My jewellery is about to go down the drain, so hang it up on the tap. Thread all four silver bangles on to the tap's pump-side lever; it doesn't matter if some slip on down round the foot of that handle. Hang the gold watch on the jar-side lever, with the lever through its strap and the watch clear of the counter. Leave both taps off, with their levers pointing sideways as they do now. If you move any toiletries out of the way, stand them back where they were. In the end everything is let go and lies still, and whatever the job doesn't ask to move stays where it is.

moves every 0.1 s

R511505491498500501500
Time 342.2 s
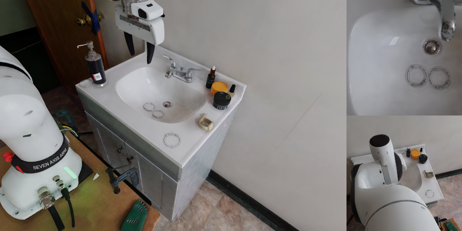C546 R471588410502600504579501439085e407476318

R523510483496500503500
R534514475495500504500
R533513476495500504500
R535512475494500505486
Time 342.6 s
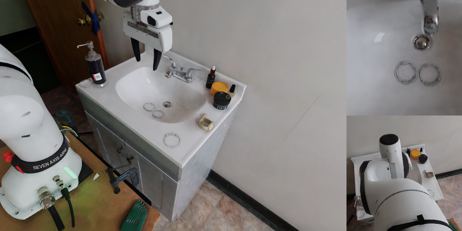C546 R478591404499600502578502437082e410476320

R536512476493499505486
R539512474492499505492
R533510478493499504500
R534511478493499505500
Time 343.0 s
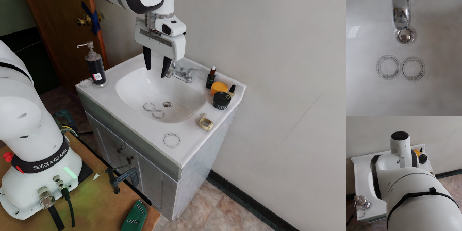C546 R487595397495600496577501436071e416476324

R535511476493498505500
R539512473493498506500
R534510477494499505500
R536511477494499505500
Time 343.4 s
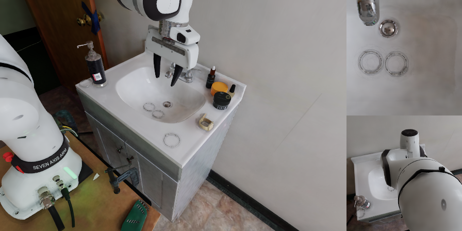C546 R496599390491599491577502436071e423477328

R536512476493499505500
R539512473492499505500
R534510477493499505500
R535511477493499505500
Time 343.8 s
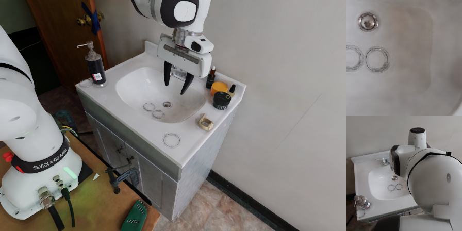C546 R505603383487598486577501436071e431478332

R537511476493499505500
R540512473493499506500
R534510477494499505500
R536511476494499505500
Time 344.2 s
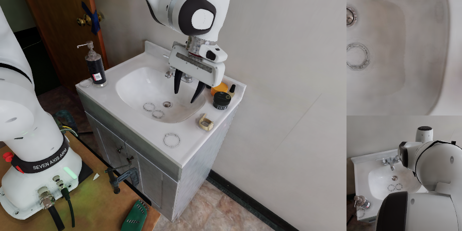C546 R514607376483597481576501435071e439481335

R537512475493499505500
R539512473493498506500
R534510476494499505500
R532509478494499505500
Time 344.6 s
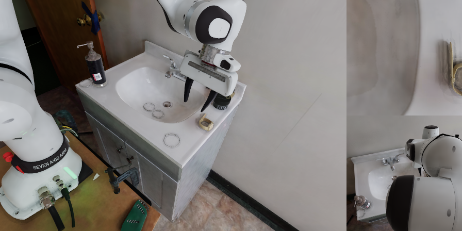C546 R523611370479595476576501435071e447485338

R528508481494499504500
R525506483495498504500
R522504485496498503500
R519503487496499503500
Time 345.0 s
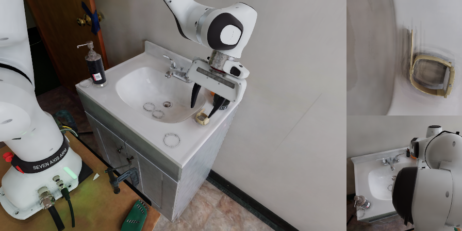C546 R529614366477593473576500435071e453488340

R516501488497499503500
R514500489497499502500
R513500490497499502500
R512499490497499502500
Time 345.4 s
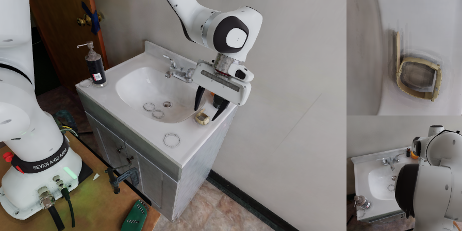C546 R532615364476593471576500435071e456490341

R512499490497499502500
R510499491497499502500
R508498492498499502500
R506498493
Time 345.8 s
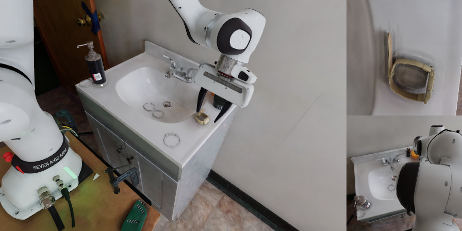C546 R534615363475592470576500435071e457492342

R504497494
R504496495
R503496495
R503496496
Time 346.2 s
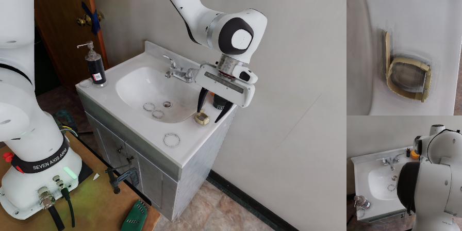C546 R535615362474592469576500435071e458492342

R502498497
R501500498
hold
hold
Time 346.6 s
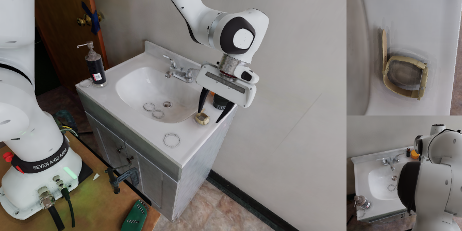C546 R535615361474591469577500436071e458492342

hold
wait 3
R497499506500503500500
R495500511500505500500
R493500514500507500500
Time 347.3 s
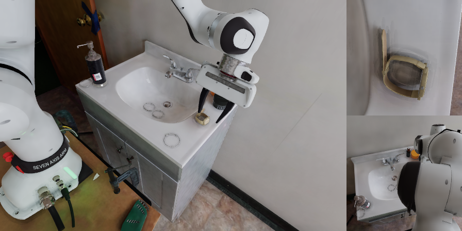C546 R535615361473591469576500435071e458492342

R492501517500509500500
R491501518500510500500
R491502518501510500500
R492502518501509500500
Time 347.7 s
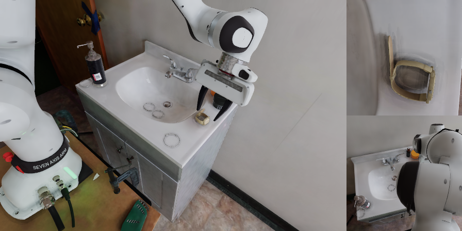C546 R534614364472591470573500432071e458492343

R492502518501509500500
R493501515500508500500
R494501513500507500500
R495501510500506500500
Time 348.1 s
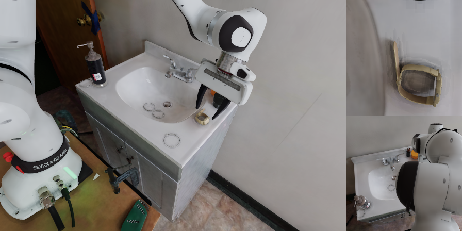C546 R533615366471591471570499429071e458493343

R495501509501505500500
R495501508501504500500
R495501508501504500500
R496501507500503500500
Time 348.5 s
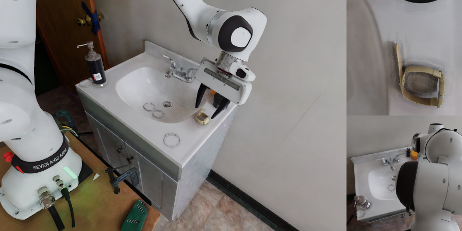C546 R533615367470591472568500427071e458493343

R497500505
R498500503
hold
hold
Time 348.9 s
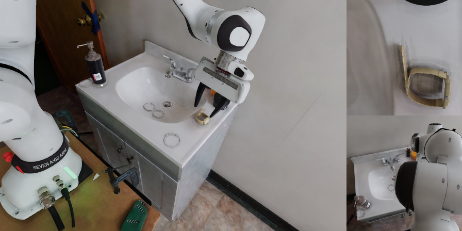C546 R532615369470591472567500426071e458493344

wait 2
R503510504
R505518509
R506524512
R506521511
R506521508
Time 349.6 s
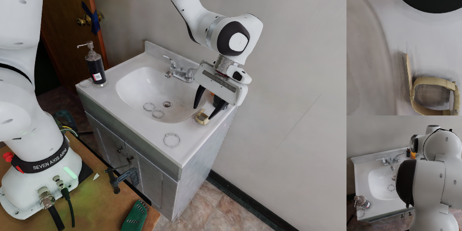C546 R532620370468590471567500426071e461496346

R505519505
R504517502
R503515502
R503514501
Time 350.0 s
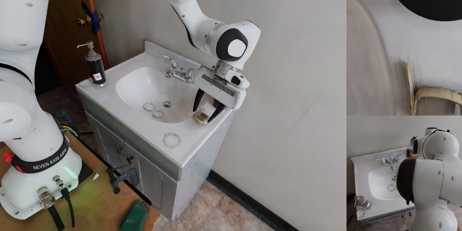C546 R532624371468590471567500426071e463498347

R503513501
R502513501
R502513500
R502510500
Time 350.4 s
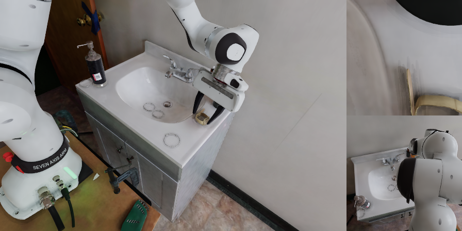C546 R532627371468590471567500426071e464499348

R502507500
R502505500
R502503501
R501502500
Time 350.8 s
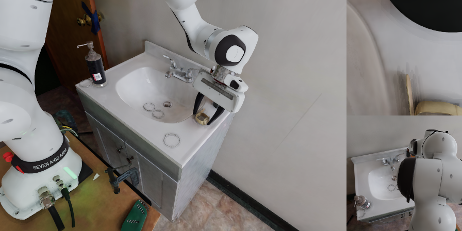C546 R533628371469591472567500426071e465499348

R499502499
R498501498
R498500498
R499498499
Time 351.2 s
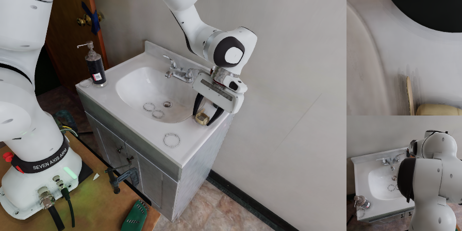C546 R532629371470591472567500426071e464499348

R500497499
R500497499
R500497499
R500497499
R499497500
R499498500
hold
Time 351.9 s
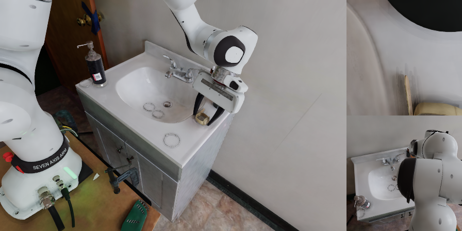C546 R533629371470591472567499426071e464499347

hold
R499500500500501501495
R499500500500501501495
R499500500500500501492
